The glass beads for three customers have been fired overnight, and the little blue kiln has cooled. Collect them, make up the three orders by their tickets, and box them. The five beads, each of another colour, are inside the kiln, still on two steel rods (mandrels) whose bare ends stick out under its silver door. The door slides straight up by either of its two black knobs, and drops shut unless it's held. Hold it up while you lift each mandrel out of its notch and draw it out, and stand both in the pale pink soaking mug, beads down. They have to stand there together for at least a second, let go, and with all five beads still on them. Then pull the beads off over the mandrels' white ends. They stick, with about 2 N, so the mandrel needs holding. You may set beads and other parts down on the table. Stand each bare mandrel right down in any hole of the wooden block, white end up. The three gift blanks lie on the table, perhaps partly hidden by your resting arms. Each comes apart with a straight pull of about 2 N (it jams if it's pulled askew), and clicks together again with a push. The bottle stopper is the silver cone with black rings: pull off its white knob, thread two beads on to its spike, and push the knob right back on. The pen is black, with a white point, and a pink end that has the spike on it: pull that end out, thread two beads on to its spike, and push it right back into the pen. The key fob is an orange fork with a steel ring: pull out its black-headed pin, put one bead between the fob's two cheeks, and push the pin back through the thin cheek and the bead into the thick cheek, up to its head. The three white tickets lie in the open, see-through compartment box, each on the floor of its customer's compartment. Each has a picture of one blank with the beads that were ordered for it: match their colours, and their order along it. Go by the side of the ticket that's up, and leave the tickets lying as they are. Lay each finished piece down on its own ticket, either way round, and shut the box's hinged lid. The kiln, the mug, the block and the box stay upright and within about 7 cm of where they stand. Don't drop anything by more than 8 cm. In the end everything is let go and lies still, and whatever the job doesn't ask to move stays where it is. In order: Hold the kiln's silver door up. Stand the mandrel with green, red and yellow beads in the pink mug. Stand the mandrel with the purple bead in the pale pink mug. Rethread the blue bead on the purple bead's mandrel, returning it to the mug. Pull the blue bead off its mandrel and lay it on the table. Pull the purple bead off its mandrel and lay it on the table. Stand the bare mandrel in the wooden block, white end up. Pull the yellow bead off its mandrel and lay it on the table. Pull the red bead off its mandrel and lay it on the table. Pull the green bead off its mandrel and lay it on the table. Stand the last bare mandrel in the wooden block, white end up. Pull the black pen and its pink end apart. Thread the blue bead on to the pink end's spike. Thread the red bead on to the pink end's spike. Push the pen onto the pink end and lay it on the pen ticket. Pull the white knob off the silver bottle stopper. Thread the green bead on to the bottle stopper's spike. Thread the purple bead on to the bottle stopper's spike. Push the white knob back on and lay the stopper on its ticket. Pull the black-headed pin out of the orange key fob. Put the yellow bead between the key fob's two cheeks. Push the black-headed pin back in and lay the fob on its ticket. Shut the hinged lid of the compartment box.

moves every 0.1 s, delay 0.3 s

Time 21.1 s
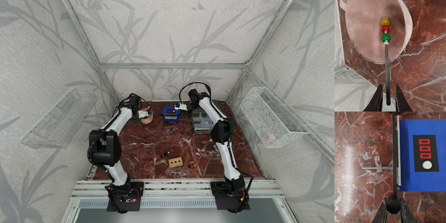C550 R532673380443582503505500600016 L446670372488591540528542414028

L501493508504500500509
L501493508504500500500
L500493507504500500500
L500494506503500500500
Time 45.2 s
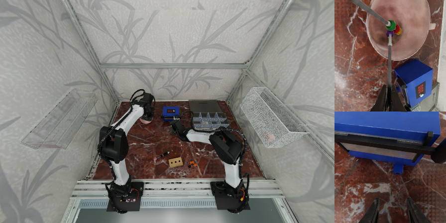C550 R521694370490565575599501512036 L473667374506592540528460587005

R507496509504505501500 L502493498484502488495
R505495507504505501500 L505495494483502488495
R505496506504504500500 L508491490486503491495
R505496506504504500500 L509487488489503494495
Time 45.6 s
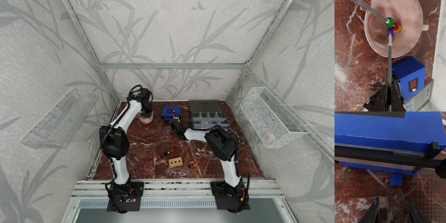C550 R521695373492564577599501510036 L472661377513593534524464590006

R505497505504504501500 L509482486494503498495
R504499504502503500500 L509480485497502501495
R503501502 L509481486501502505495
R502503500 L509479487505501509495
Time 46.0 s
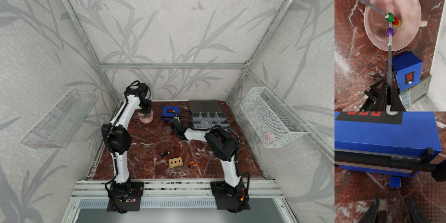C550 R522694374493561579600501508036 L473653376518594529522467592006

R501502499 L508475488511501511495
L505472489514500513495
L503476491516499514495
L503481497517498514495
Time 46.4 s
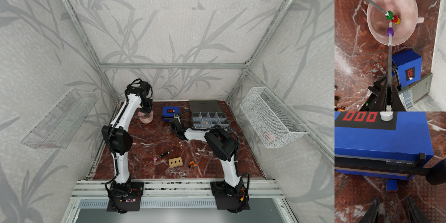C550 R523694375495561579600500507036 L476649373512594532527466590006

L504488499517498514495
L505490500518497514495
L505486494520503511495
L505481488521508509495
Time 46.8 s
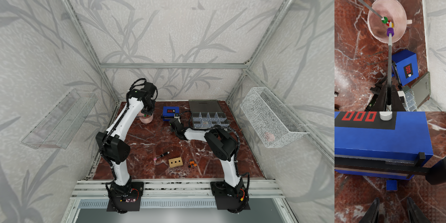C550 R523694375495561579600500506036 L478644368499589545533458584006

L506472475522521504495
L508465467522531501495
L512463460522540499495
L519463458521545498495
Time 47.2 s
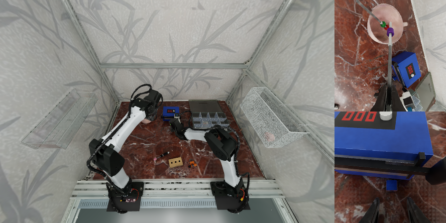C550 R523694375495561579600500506036 L479643361495582558543450575006

L525467457520549498495
L527471455519550499495
L526472453519551499495
L525472450519552499495
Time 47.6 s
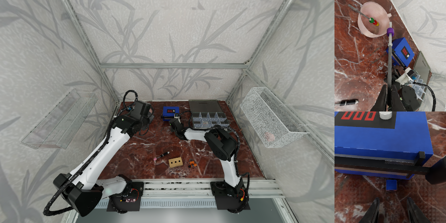C550 R523694375495561579600500506036 L479633343521569569564437544006

L526471447519553499495
L526473442518553499495
L526477439517553500495
L524479437516553499495
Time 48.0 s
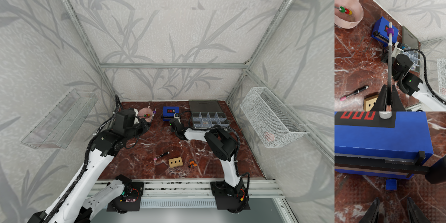C550 R523694375495561579600500506036 L482624326554556563573432497006

L521481447513545498495
L519479457512537497495
L515480471509526496495
L512483483507518496495
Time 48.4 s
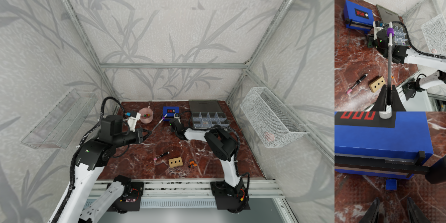C550 R523694375495561579600500506036 L486622312574551544567435464006

L508485491505512496495
L507486496504509496495
L507486498504507496495
L507485499504506496495
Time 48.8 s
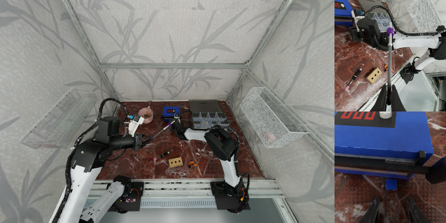C550 R523694375495561579600500506036 L488620305580549533559437450006

L506487499503505496495
L504492499502504497495
L503496500501502498495
L501498500
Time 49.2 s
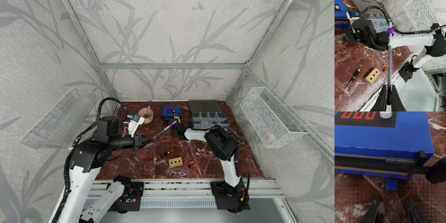C550 R523694375495561579600500506036 L489617304583546531555437446006

hold
hold
hold
hold
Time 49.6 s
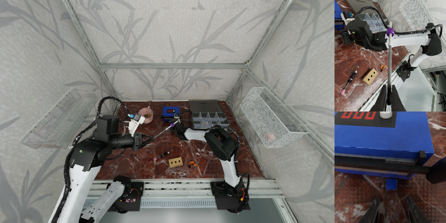C550 R523694375495561579600500506036 L489616304584545529554436445006

hold
hold
hold
hold
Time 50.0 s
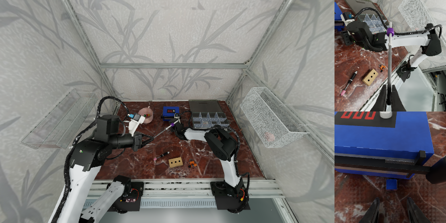C550 R523694375495561579600500506036 L489616304584545530554437444006

R499502505
R498505509
R497507512501499501500
R497511514
R498516512
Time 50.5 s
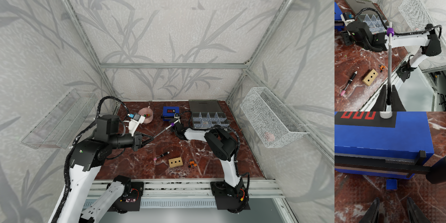C550 R523694375495561579600501506036 L489616304584545530554436445006

R498517511
R497513511
R496511512
R496509510
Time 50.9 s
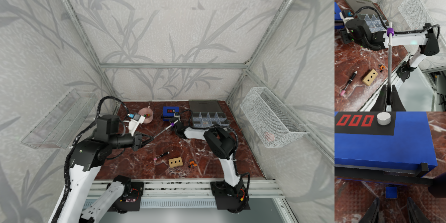C550 R523696378494561579600502506036 L489616304584545530554436445006

R497510507
R498510504500499499494
R498510504500499499494
R498510504500499499494
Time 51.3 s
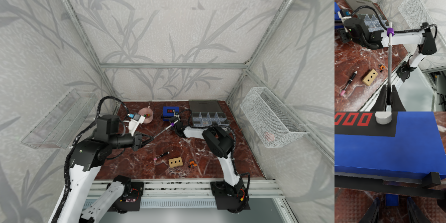C550 R522696380494561579600502506035 L489616304584545530554436445006

R498510504
R499509504500499499470
R499508504500499499471
R499507503500500499484
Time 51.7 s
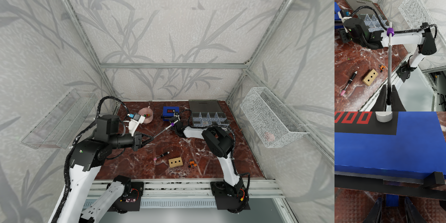C550 R522697380494561579600502507023 L489616304584545530554436445006

R500507501500500499483
R501507499499500499483
R502507497
R502507497
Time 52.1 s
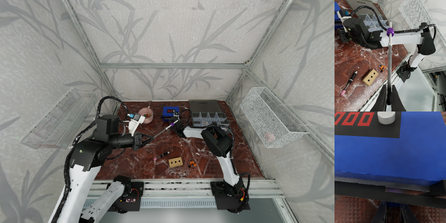C550 R521697382493560580600502507017 L489616304584545530554436445006

R503498489
R503489481
R505481474
R507473468499499498490
R505458468506492496490
R504444472515485496490
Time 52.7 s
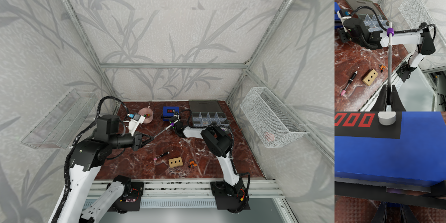C550 R523697378493561579600501508017 L489616304584545530554436445006

R503431477524477496490
R498421483531470497490
R493417486535464497490
R490414487537461496490
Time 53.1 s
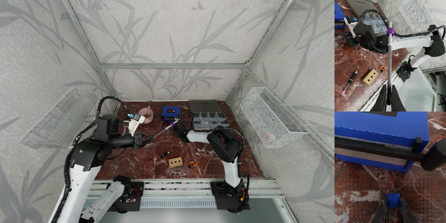C550 R526692368489559580598493519017 L489616304584545530554436445006

R491413486539461496490
R489413483539460495490
R488415478539458495490
R489418475539457494490
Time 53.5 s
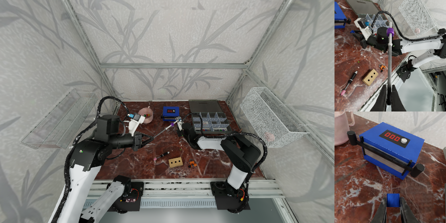C550 R528677363464540584585477548017 L489616304584545530554436445006

R490423471539457494490
R490427467538456493490
R490432462537455492490
R491432460537455491490
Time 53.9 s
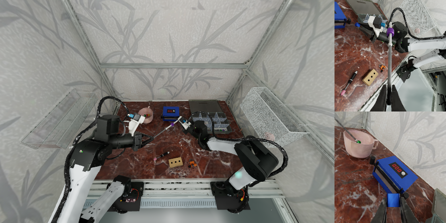C550 R528657360433518572557451566017 L489616304584545530554436445006

R492431460537455491490
R493433459536455491490
R496440457533455490490
R498447455531456489490
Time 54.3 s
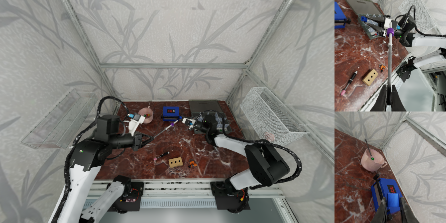C550 R528643355413507549530429564017 L489616304584545530554436445006

R498458455526460490490
R498469455520465491490
R495489458510474493490
R493502461502482495490
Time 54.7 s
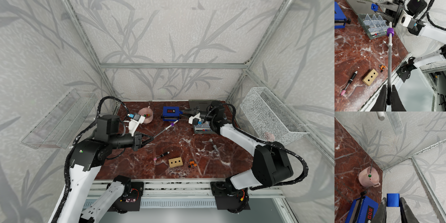C550 R527623349401506514500408539017 L489616304584545530554436445006

R491508463497489497490
R487502466496492499490
R491498472497495500490
R497494479498497500490
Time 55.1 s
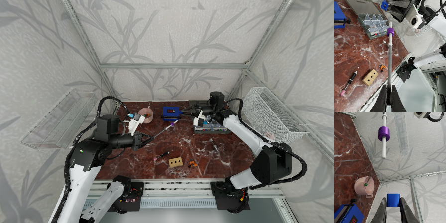C550 R525620342401512497488404527017 L489616304584545530554436445006

R501490484
R502489486
R502490487
R502490487
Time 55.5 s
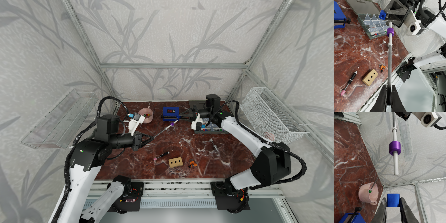C550 R522623339401513493486405528017 L489616304584545530554436445006

R501492488
R500497491497499500490
R500502496496499500490
R500505499497500500490
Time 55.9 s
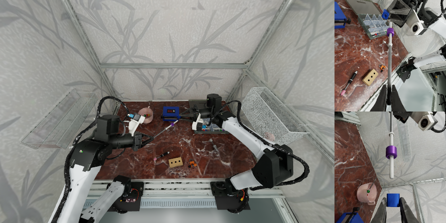C550 R522619336401512493487404525017 L489616304584545530554436445006

R500503500
hold
R500497501
R500497501
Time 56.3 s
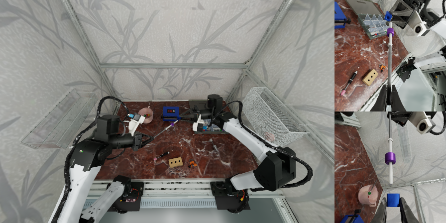C550 R522621335401512492486406530017 L489616304584545530554436445006

R500498501
hold
hold
hold
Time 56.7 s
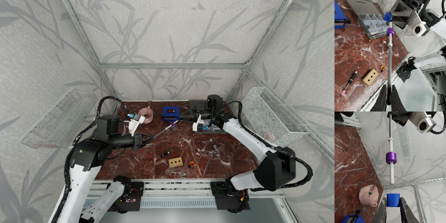C550 R522620335401512493487405529017 L489616304584545530554436445006

hold
hold
R500500498499498500490
R501500496499496500490
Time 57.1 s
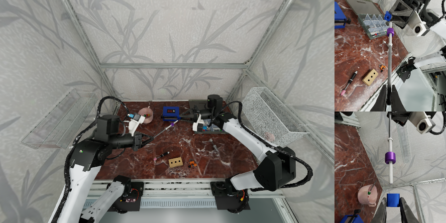C550 R522620335401511492487405528017 L489616304584545530554436445006

R501500495499494500490
R501499495500493501490
R500498496500493501490
R500500495500493501490
R500501497500495500490
R500501499500497500490
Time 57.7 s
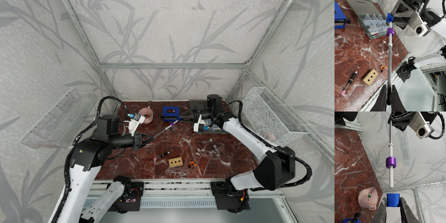C550 R522619333401511487486405528017 L489616304584545530554436445006

hold
hold
hold
hold
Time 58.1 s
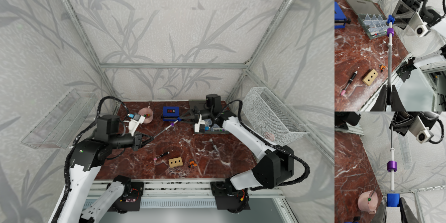C550 R523620332402511484485405527017 L489616304584545530554436445006

hold
hold
hold
hold
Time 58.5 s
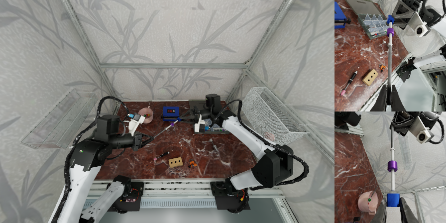C550 R522620333402511483485405527017 L489616304584545530554436445006

hold
R498500498500499500490
R496500496500498500490
R496500496
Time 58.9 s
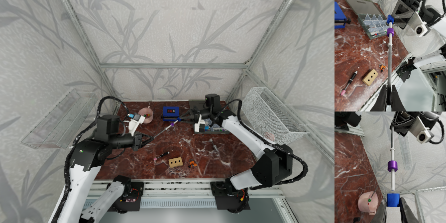C550 R522620332402511483485405527017 L489616304584545530554436445006

R495500495500498500490
R494500493500497500490
R494500493
R494500493500497500490
R493500493
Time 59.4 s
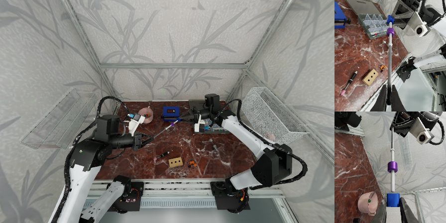C550 R522620332402511481485405527017 L489616304584545530554436445006

R494500494
R496500495
R496500496
R494500494
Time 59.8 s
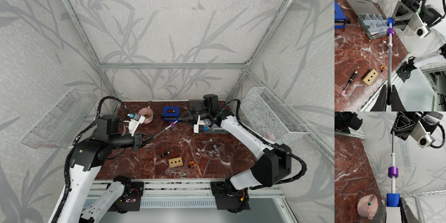C550 R520620330403511480484405527017 L489616304584545530554436445006

R491499493499500500490
R491499492
R490499491500501500490
R490498490501502500490
R490497489 L501498499
R490495487501502500490 L502498499
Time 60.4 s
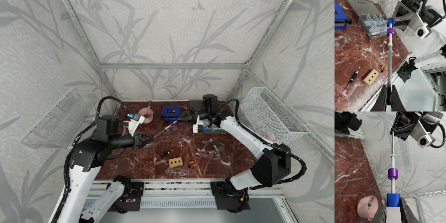C550 R519620330403510480484405528017 L489616304583546531555437445006

R489494486501502501490 L502497499
R490494486 L502497499
R491495488 L502497499
R493494489 L502497499
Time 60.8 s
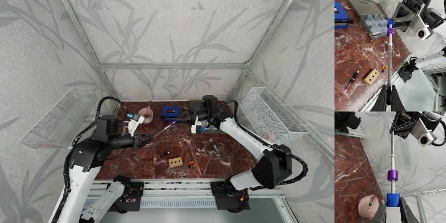C550 R518620330402511482484406529017 L489617305583546532556437446006

R495495490 L502497499
R495495490 L502498499
R495496490 L502498499
R496496491 L502498499
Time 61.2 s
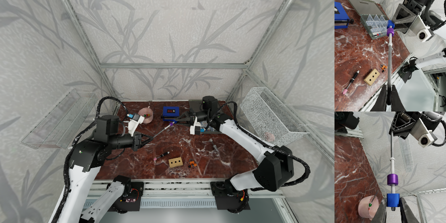C550 R516620329402510483485406530017 L489617305583546532556437446006

R497497494 L501498499
R498498496
R499498497
R499498497
